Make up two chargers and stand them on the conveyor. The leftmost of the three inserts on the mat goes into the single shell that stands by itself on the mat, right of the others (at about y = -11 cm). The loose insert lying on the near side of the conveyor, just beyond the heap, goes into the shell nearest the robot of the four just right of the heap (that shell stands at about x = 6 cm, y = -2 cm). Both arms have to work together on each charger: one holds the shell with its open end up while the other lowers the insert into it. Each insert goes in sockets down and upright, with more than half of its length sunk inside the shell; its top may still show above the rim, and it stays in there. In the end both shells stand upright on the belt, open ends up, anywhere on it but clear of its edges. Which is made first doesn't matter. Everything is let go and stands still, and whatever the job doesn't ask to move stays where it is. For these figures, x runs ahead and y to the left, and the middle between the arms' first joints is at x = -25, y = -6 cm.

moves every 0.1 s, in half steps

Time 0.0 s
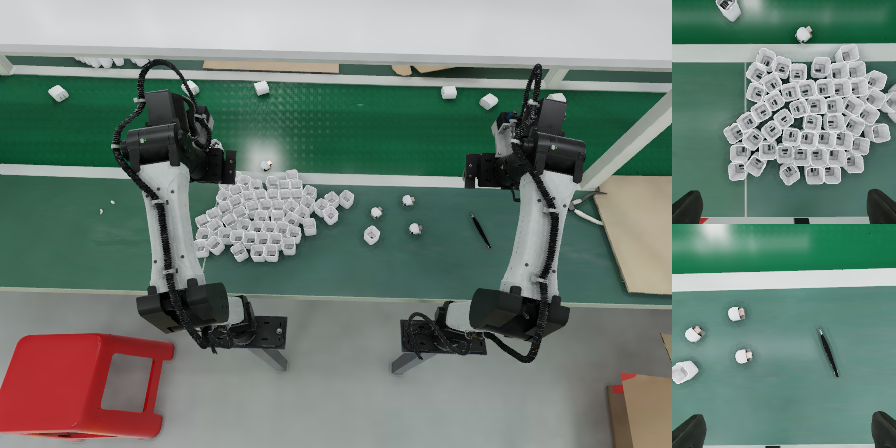C563 R579667366501588547600501497094 L431667368501588547600501497094

R490508503498484496460 L512504501506502500476
R480516505496470492460 L526508503510504497476
R461538510491438486475 L558518499522510495487
R439558515487410481494 L584512495536514494500
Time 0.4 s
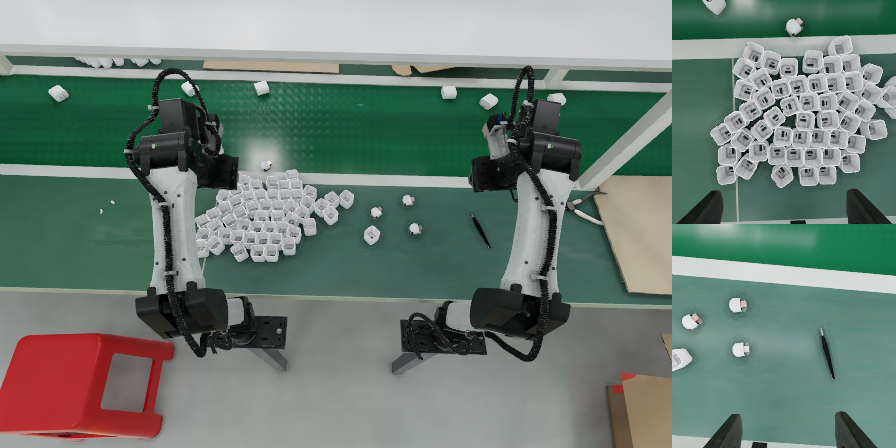C563 R576670366498590543599496513052 L436673367504589546600499493070

R423574520483392481500 L611520484544520492500
R415580523481382481500 L623522481547522489500
R413582523481380481500 L631530483547522485500
R411584521481378483500 L634530488547522483500
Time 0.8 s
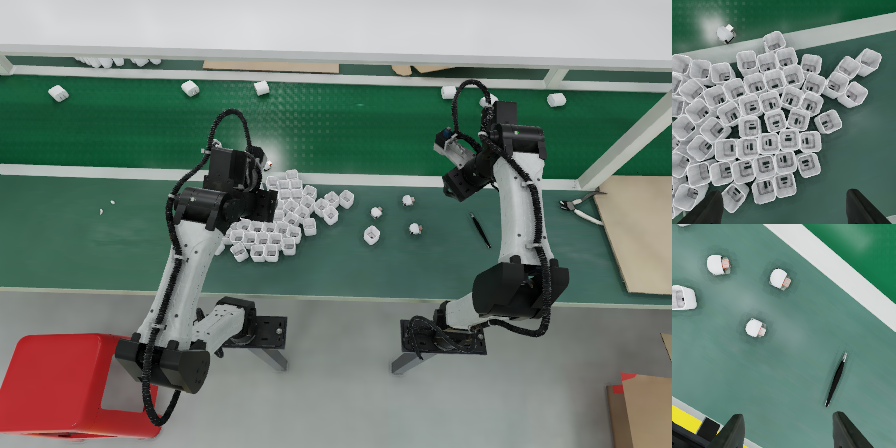C563 R565684369488596526576492564050 L458684359518581556596497473070

R413582527483378481500 L638524490547522479500
R416582533485380481500 L640518492549522475500
R414584533491380476500 L646512490548522469500
R414582533498380472500 L650508490548522465500
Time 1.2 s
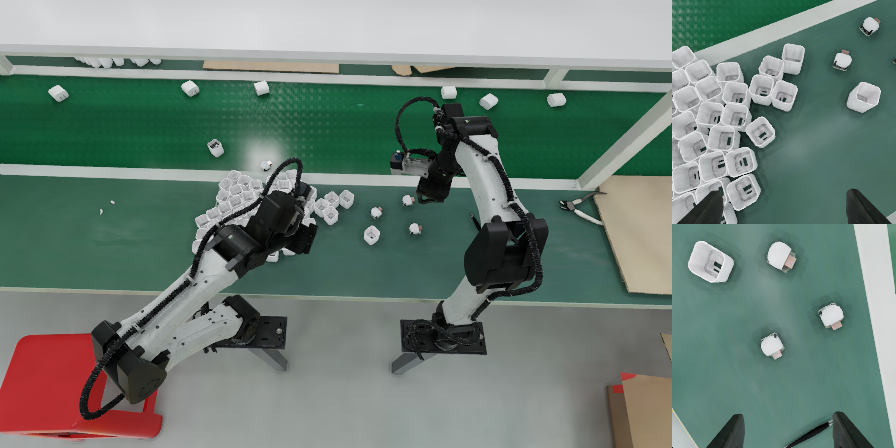C563 R550699374487599508525495597050 L482697351537571560587497450070

R412578531504380470500 L655504485546524463500
R411582527504382468500 L659502479544526461500
R415586523504390468500 L649514484538526466500
R419586523502398470500 L637526486530526468500
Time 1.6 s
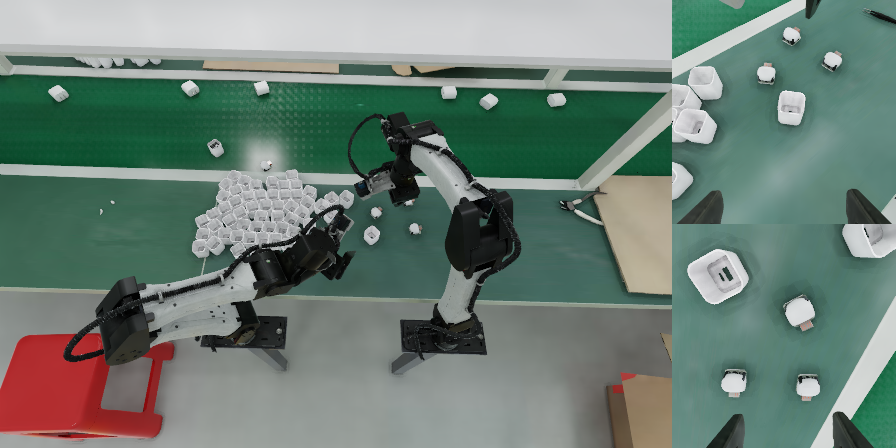C563 R534712379497600506466493594050 L505709343554560559574499433070

R433582516501416474500 L605534506525516477500
R445578511499430478500 L583530519521512481500
R464562504497452484500 L560510527519506483500
R480548497495468488500 L545502521515504485500
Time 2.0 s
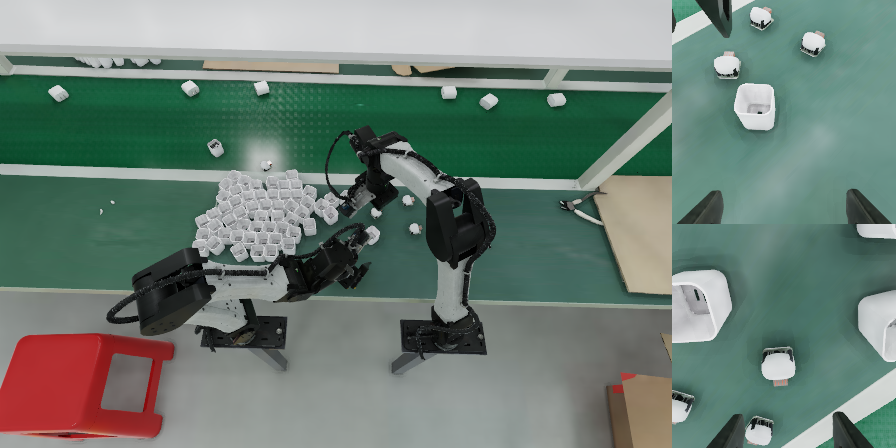C563 R525722381504600507438497578050 L514722343557559557570501429070

R496532492495482490500 L531482516513502485500
R503522490494488492500 L523476513511502487500
R505516486494492492500 L517474509509502489500
R505514486492494494500 L510480507508502494500
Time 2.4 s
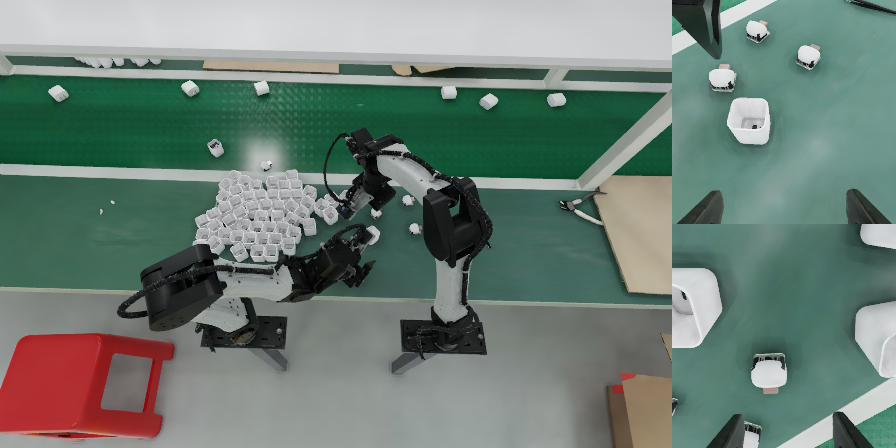C563 R524724383504600509433496574050 L517721344560555558569500428070

R505514484492496494500 L508484506508502496500
R505514482490496495500 L508486506506502496500
R505512482492498494500 L508488504506500496500
R505508484492498494500 L504492504
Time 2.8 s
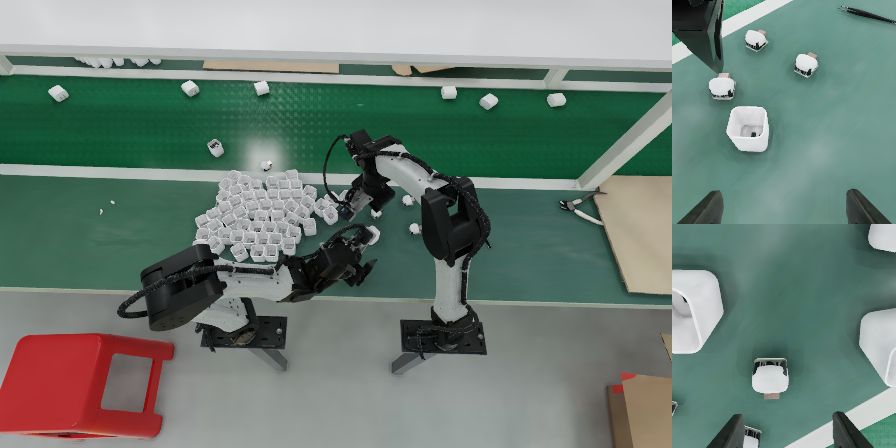C563 R524726382505600508432498573050 L518720345562552559569500427070

R505504486494498496500 L502496502
R505500490494500496500
R506500492
R504498496
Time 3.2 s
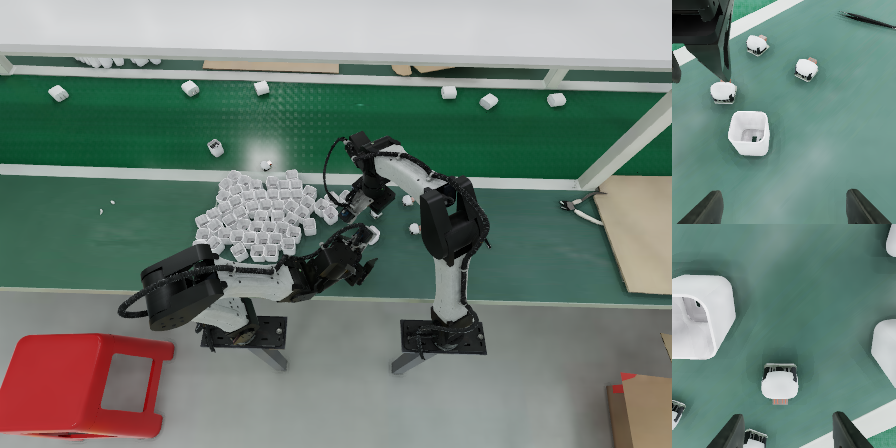C563 R524726380507600505431501573050 L518719345562551560569501428070

hold
R500496502
R498496504
R498496506
R498496506
R498496506
R498496506
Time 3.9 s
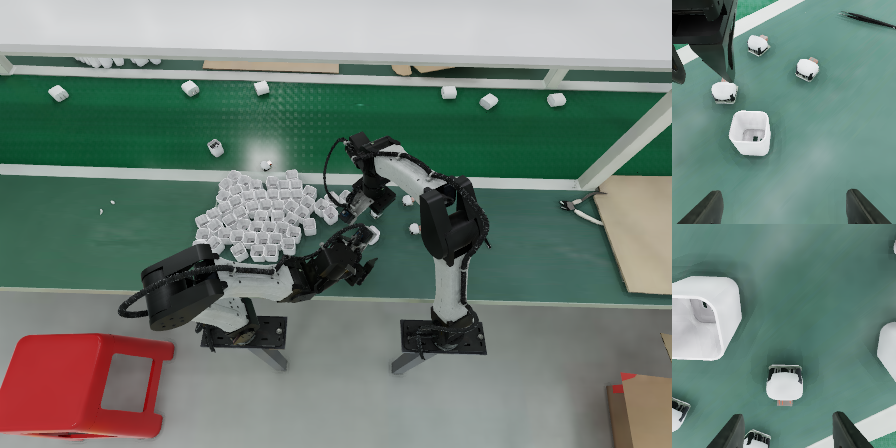C563 R525726380507600504431502573050 L518719345561551560569501428070

R498496504
R498498504
hold
hold
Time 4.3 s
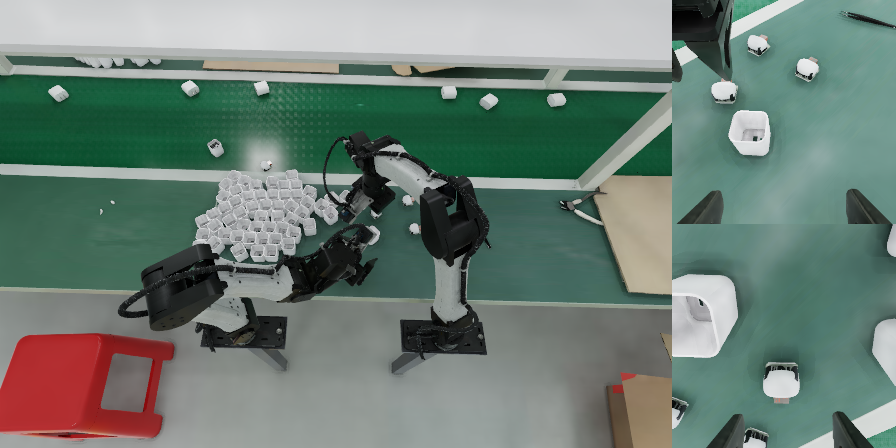C563 R524726380507600505431501573050 L518719345561551560569501428070

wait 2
R504514502502502502500
R506528504
R508540504
R506550504504502502500
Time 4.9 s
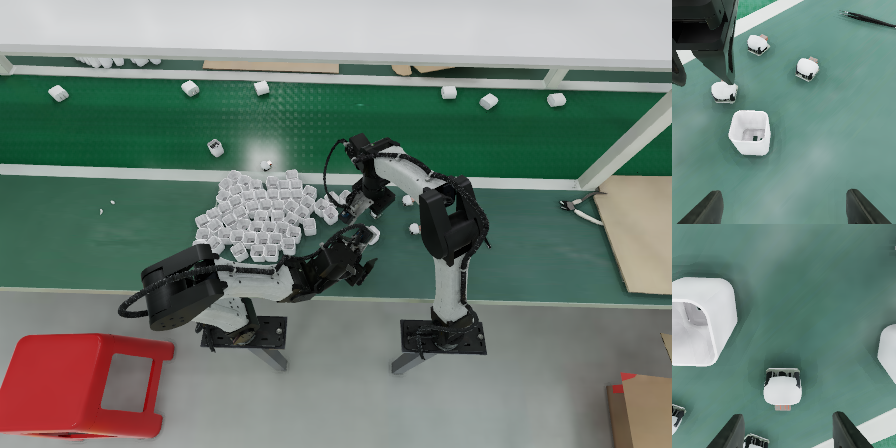C563 R524728380507600504431502573050 L518719345561551560569501428070

R506550506
R504546508
R506542508502502502500
R508540506
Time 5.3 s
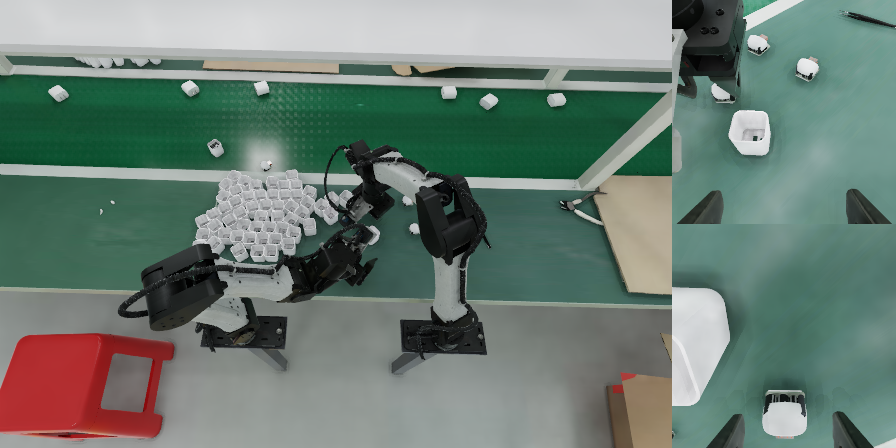C563 R525734380507600505432501573050 L518719345561551560569501428070

R508532504
R506522502
R504514502
R504514502
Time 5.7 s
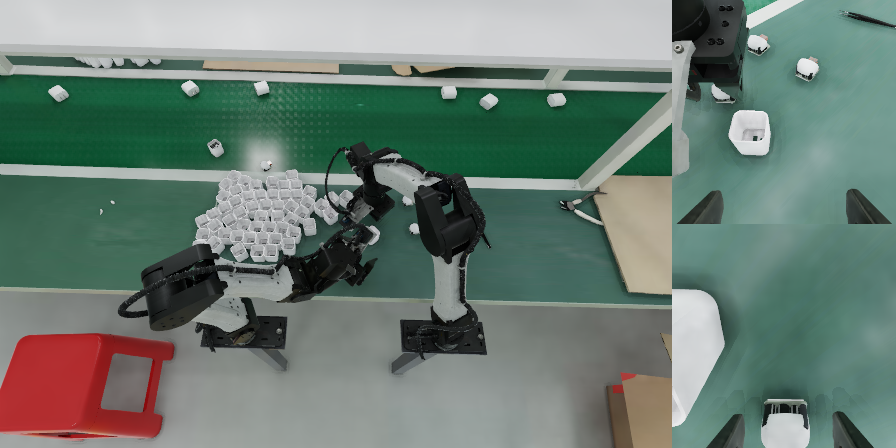C563 R525735380507600505432501573050 L518719345561551560569501428070

R504512500
R506514500
R504510500
R502504502
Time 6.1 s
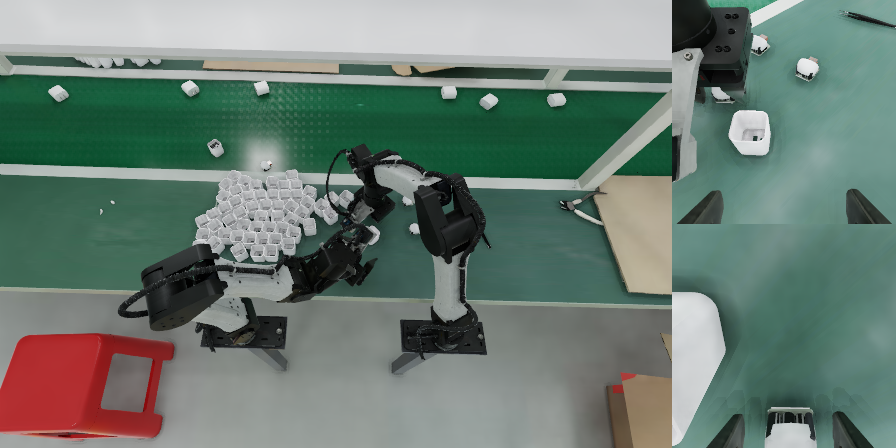C563 R526737380507600505432501574050 L518719345561551560569501428070

hold
hold
hold
hold
hold
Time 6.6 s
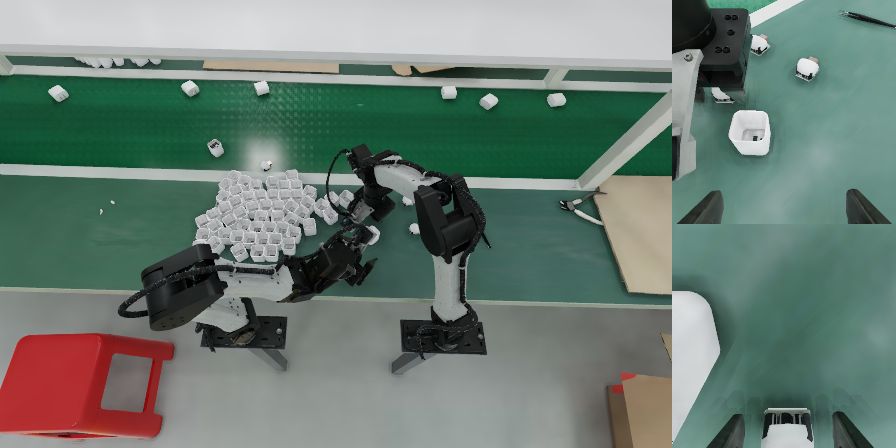C563 R526737380507600505432501574050 L518719345561551560569501428070

R500498500500500500469
R500498500500500500469
R502498500500500500483
R500498500500500500493
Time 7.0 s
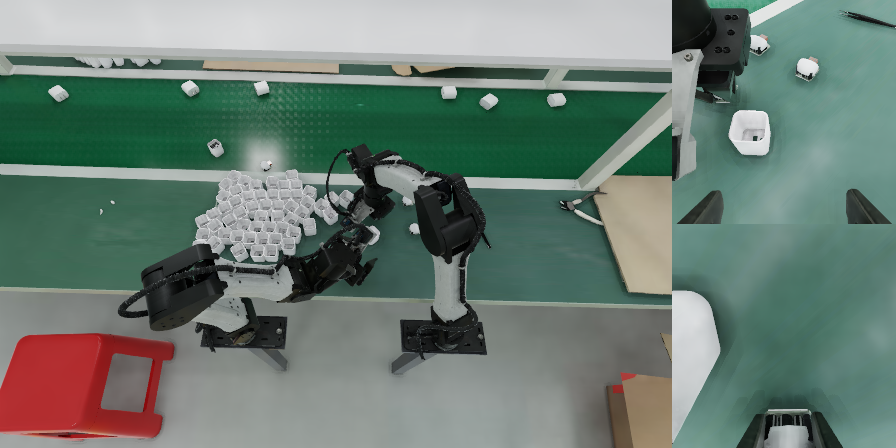C563 R526737380507600505432501574026 L518720345561551560569501428070

R500498500500500500493
R500498500500500500493
R498480492496502500490
R497462482492502500490
R481426479483512521490 L501498514500508498500
R461394482478522541490 L503498526502514496500
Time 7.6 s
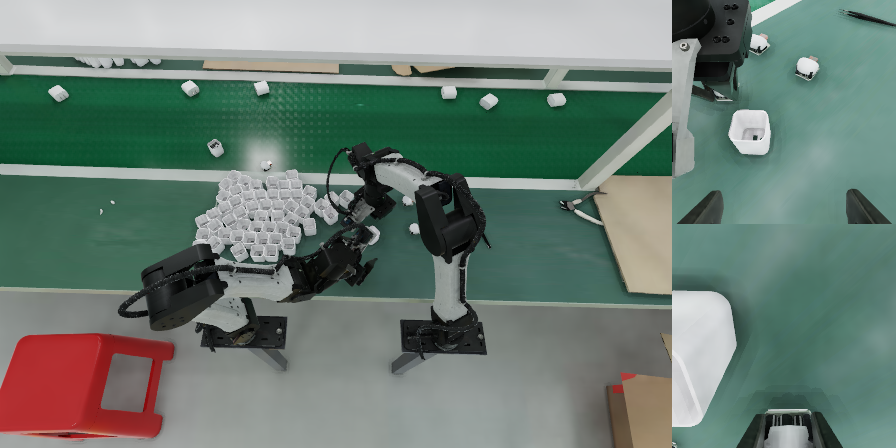C563 R526734379505600501433502575026 L518720346561552559569501428070

R458374504474544570490 L499504554506514492500
R467366518469562588490 L496506574509512487500
R476362531466572600490 L512520563507510490500
R472356540466576606490 L531526544507512490500
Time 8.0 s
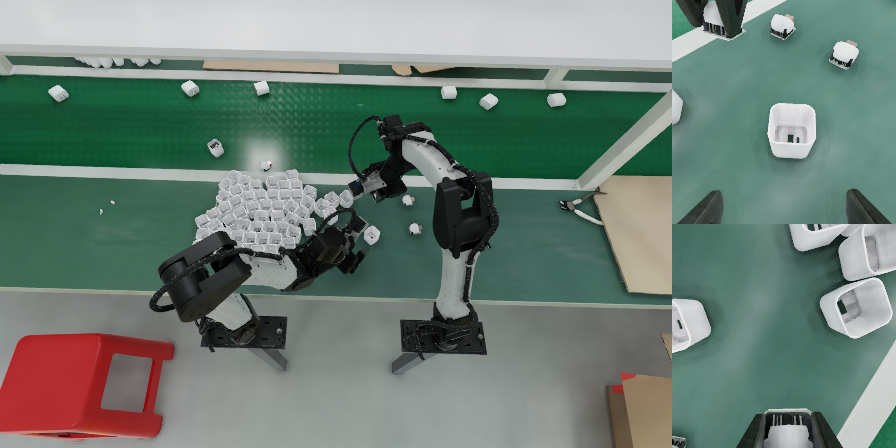C563 R526720387468595495461491592026 L514729355560556558569501428070

R466352544468574610490 L544518528507514490500
R463348550468572612490 L546502529509510487500
R469350552472566608490 L546478537513506483500
R475348557480564603490 L551466543513504481500
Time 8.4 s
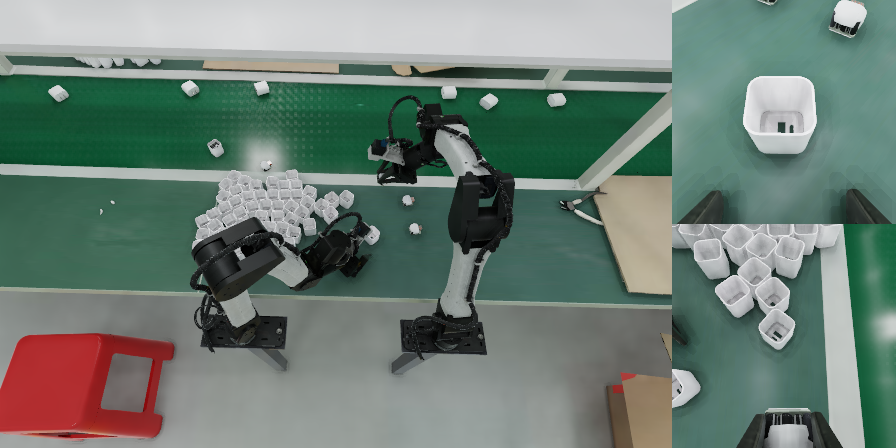C563 R527709394433574501499498600026 L516737356560559554567501425070

R480364541485552591490 L551466545513504483500
R481380523488542579490 L547470543511504485500
R481400511493526560490 L540476542509504487500
R482416507499516546490 L538480538509504487500
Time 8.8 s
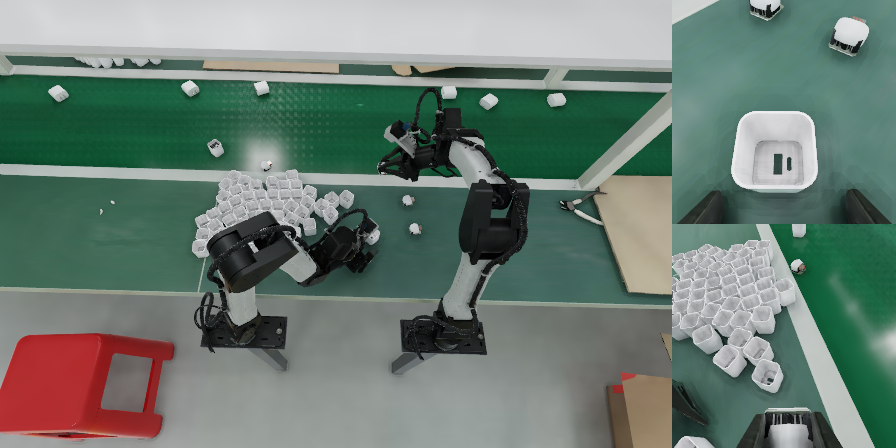C563 R527699397415550517527513595026 L521738359561557555566501425070

R484428507504506534490 L530480532509502489500
R486438503507502526490 L521478525507502490500
R488442501509498520490 L515480519506502492500
R488446499511496517490 L513480517506502494500
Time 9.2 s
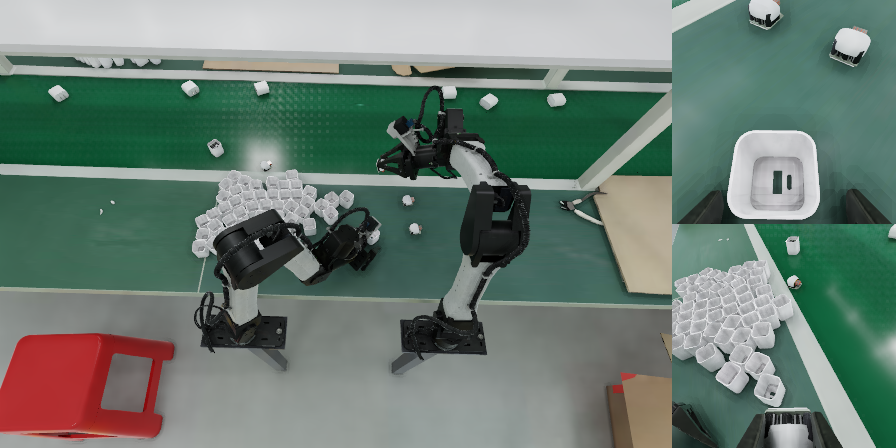C563 R526697398412544520530518593026 L523738361562555556566501425070

R490446497511496515490 L513480517506502492500
R490446497513496515490 L513480519506502492500
R492454496511496511490 L513480517506502494500
R494468496507496510490 L513480513506502494500
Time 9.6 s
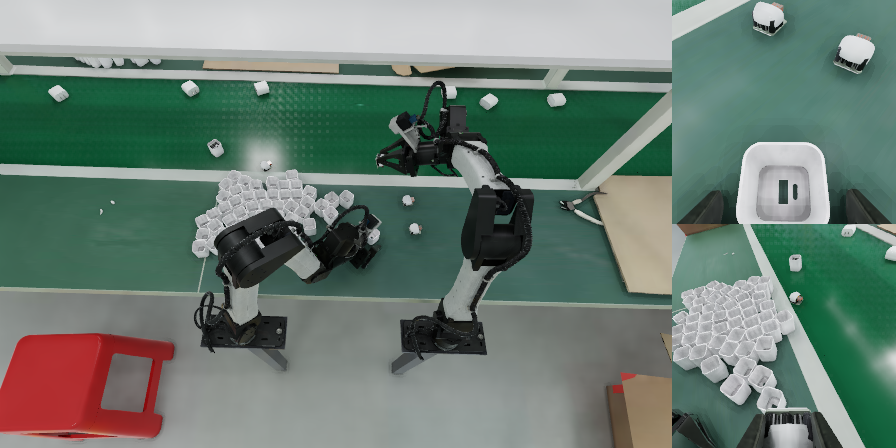C563 R525691398410538521528516595026 L523737363563554556566501425070

R496488498 L510484505504504496500
L506490502
L502496502
R500504504 L502496502
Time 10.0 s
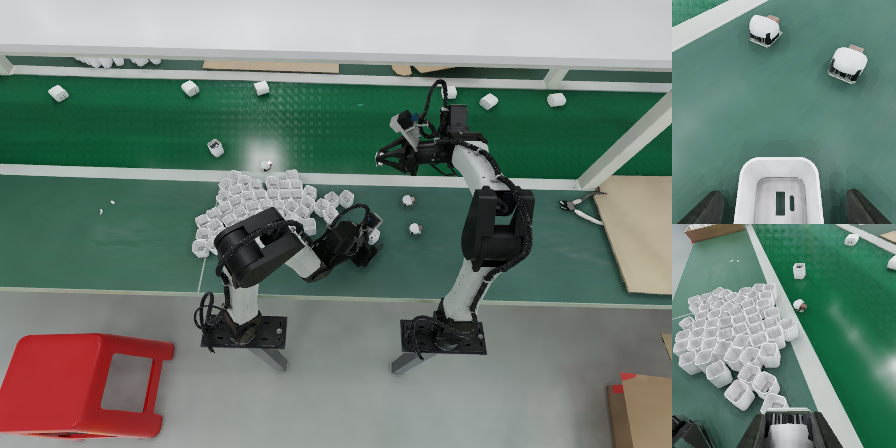C563 R524690398409536520527516595026 L524736363564552556565501424070

R502506504
R502504504
R502504504
R500504502
R500504502
R500504502
R500504502
R500504502
R500504502
R500504502
R500506502
R500506502
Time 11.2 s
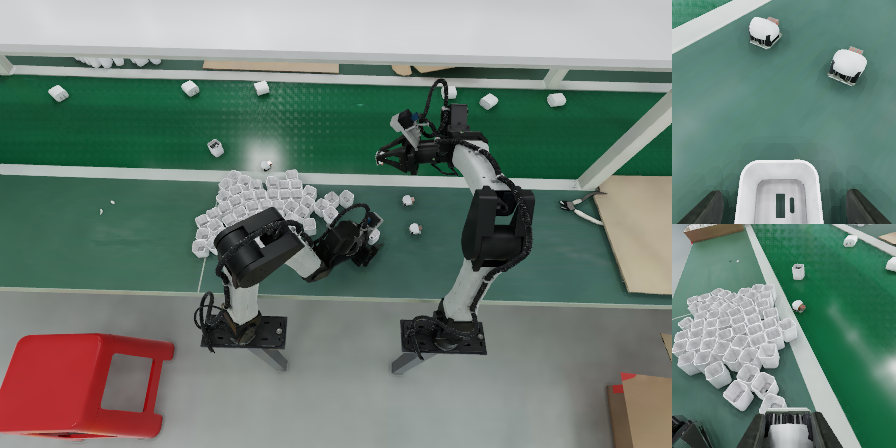C563 R525689398409536520527515595026 L525736363565552556565501424070

R500508500
R500506500
hold
hold
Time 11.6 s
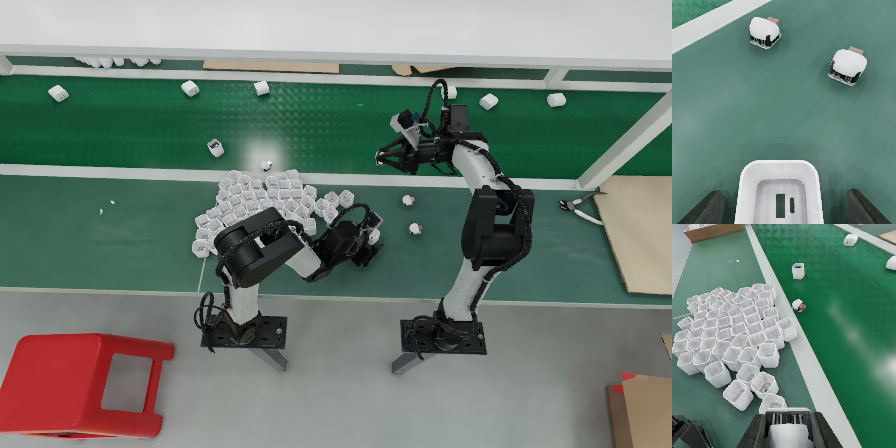C563 R525690398409536520527516595026 L525736363565552556565501424070

L498500500500498500460
L498500500500498500460
L498500500500498500474
L498500500500498500491
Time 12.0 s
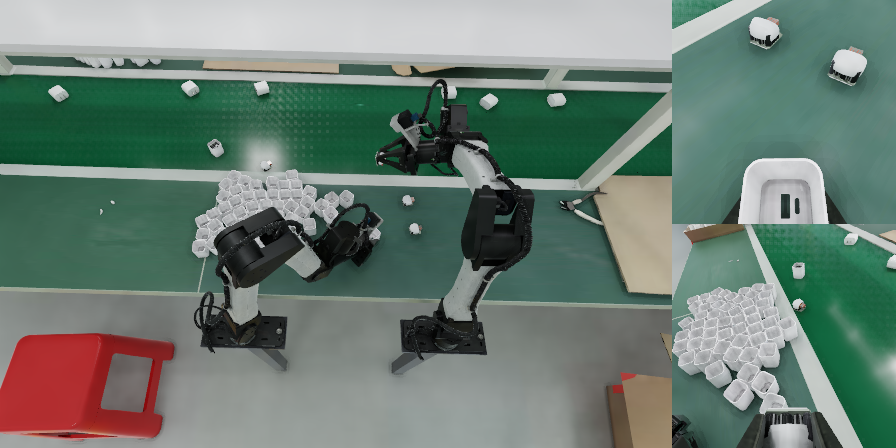C563 R525690398409536520527516595026 L525736363565552556565501424034

L498500500500498500491
L500500498500500500491
R498500502 L500500498
R496498504500502502490
R492496508500504508490 L496492496496500502490
R491492513501504512490 L492484492494500506490
R489496513499506516490 L504458472492516506490
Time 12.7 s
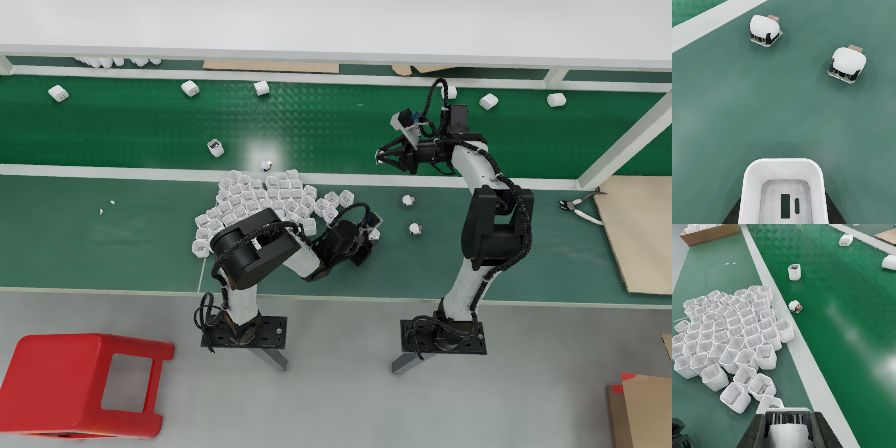C563 R525690400409535522530517594026 L524734363564554555565501424034

R484498509499504518490 L517438453490534507490
R478502503497502518490 L515412473494556498490
R470500500497500520490 L504402494498574494490
R466498496499498518490 L468434536496584494490
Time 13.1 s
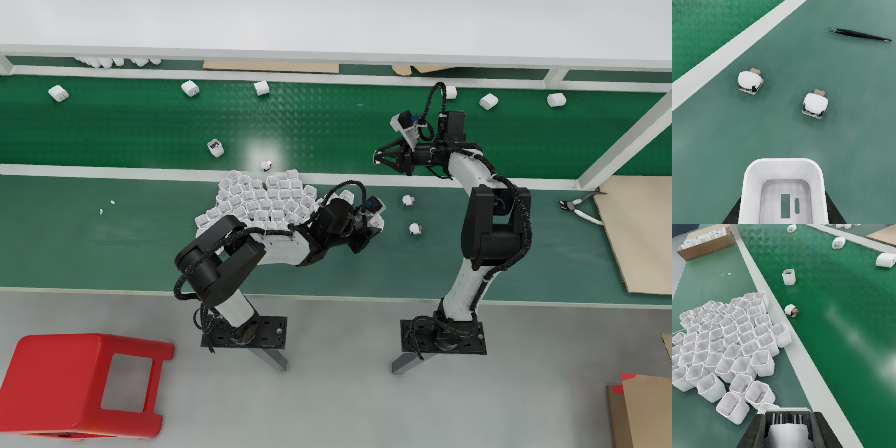C563 R523693401408531525532523592026 L525717366576550542549499413034

R466500494501496516490 L453466549494594494490
R470496496503496512490 L447500551490598493490
R472496498505496510490 L450528545483598491490
R474498495502496508490 L461536526479592489490
